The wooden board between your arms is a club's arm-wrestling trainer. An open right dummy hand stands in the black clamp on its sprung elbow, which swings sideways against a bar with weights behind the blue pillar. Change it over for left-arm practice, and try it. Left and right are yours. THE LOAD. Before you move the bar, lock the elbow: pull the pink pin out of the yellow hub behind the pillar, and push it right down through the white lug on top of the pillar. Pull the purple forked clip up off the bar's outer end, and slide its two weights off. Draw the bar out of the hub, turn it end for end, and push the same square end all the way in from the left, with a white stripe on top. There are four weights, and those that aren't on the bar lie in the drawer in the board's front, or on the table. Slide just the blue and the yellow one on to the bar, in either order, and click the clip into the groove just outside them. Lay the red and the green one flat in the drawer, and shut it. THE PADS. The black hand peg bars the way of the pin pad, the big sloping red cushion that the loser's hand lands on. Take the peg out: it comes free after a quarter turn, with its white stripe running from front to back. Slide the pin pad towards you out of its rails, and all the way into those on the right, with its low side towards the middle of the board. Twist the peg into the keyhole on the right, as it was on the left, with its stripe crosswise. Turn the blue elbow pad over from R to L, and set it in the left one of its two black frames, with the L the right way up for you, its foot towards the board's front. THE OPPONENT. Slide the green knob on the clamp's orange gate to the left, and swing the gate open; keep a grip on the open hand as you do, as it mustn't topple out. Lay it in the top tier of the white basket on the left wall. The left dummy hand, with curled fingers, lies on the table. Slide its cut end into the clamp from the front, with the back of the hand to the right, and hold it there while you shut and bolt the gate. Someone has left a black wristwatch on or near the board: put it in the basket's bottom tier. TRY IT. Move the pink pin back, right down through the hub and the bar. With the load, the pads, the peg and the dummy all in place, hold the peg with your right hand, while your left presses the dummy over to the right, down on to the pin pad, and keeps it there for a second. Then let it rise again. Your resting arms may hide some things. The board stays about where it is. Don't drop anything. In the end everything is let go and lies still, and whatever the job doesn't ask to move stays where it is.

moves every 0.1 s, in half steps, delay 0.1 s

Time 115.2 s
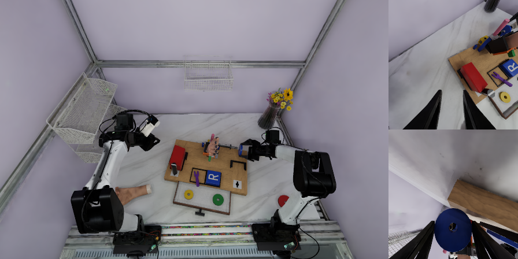C550 R570704384435563542483542411062 L457667375547570553575499434038

R500496500
R501496502
R500496503
R500496503
R501496504
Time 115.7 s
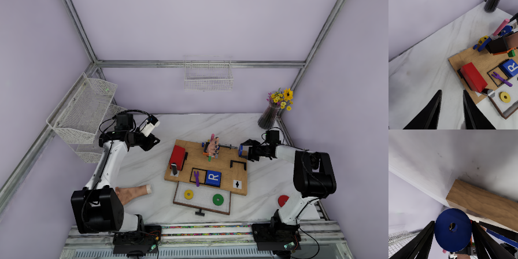C550 R570704383435563541483541410062 L457667375547570553575499434038

R512458483504498492500
R522422464507494487500
R531400434513486474500
R533398414515480465500
R522426407513478461500
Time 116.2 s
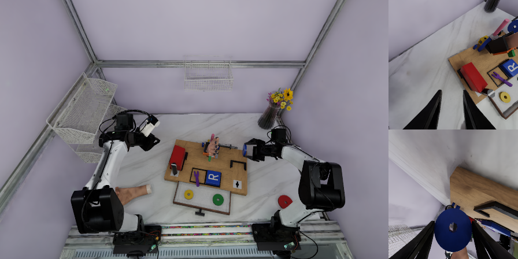C550 R573695378438565543487545412062 L457667375547570553575499434038

R512454407507478458500
R506480428502482465500
R502488429501480463500
R494488425504478461500
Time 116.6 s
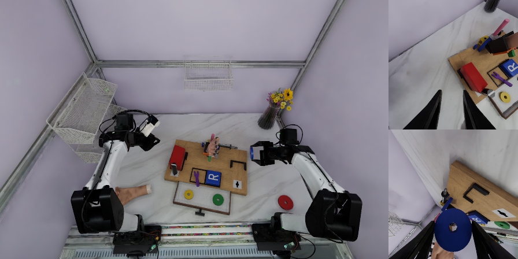C550 R577682365447572545504555416062 L457667375547570553575499434038

R495492443503482469500
R491492441508482465500
R489500439507484461500
R479504430508480452500
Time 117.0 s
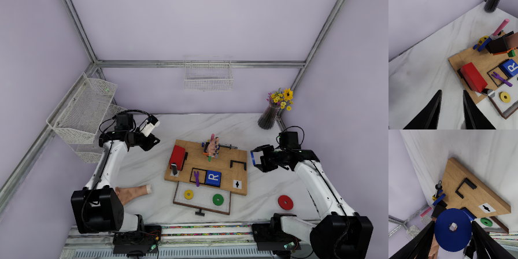C550 R575677354456578543523557421062 L457667375547570553575499434038

R476500429511480450500
R478508438512484449500
R479516445512488449500
R475524453514492447500
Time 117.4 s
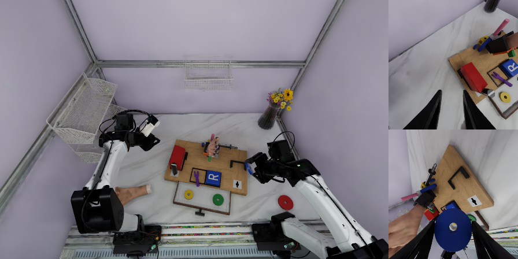C550 R568675342464583543546556431062 L457667375547570553575499434038

R473524463516496446500
R467528472520500448500
R466530481524502447500
R484520500523510461500
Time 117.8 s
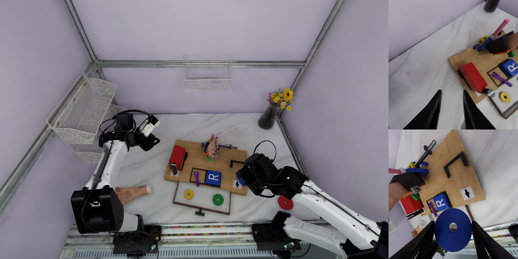C550 R558678330476587543569546445062 L457667375547570553575499434038

R481520505524510463500
R472518507528510465500
R470516504525504467500
R454516504526502469500
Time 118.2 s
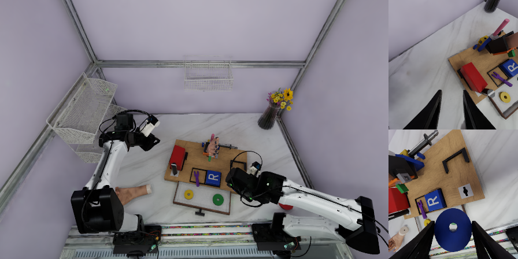C550 R551685325493588547582532453062 L457667375547570553575499434038

R448508509529500472500
R446508513531500472500
R442518508529496472500
R439520511529496472500
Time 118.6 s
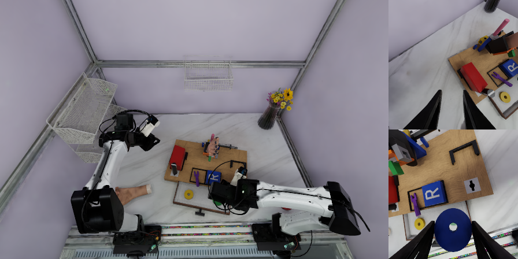C550 R542690322501586551588523459062 L457667375547570553575499434038

R433524513530494470500
R429530514529494472500
R431532517530492473500
R433534519528492474500
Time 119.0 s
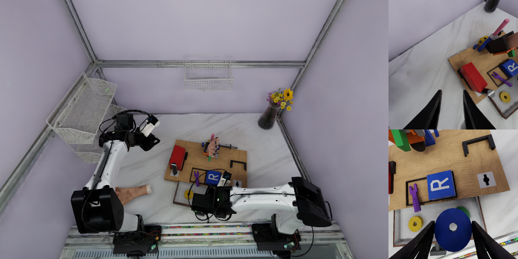C550 R530698321511582557593512466062 L457667375547570553575499434038

R457518520525494480500
R461520519525494480500
R467522519525494480500
R464526519524494478500
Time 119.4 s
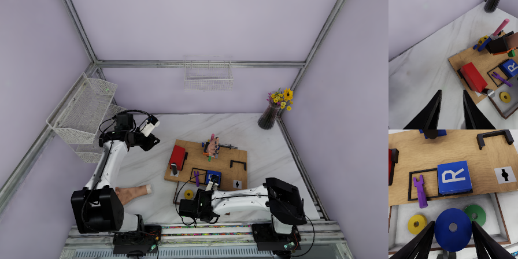C550 R521704321514579560595507469062 L457667375547570553575499434038

R473528517522494480500
R487522516520494484500
R495518517520496486500
R500516516520496486500
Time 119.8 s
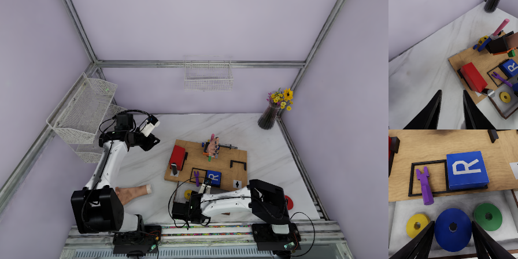C550 R516710321516577562596504471062 L457667375547570553575499434038

R504518515520496486500
R506516513517496486500
R509516514517496486500
R513518513519496485500
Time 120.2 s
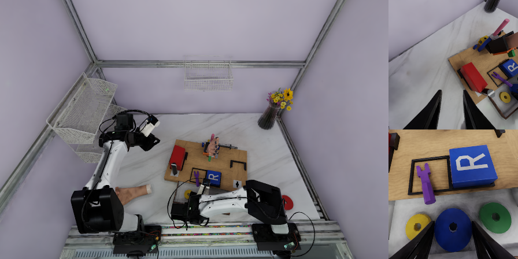C550 R515712322515577562596505471062 L457667375547570553575499434038

R516522513517496483500
R520518512516496482500
R520512512516496482500
R519508513516496482500
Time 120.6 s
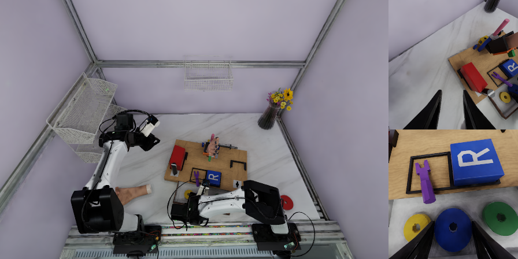C550 R514714322514577563596506471062 L457667375547570553575499434038

R519508513516496482500
R520508512516496482500
R520508512516496482500
R519508510515498483500
R518506509510500487500
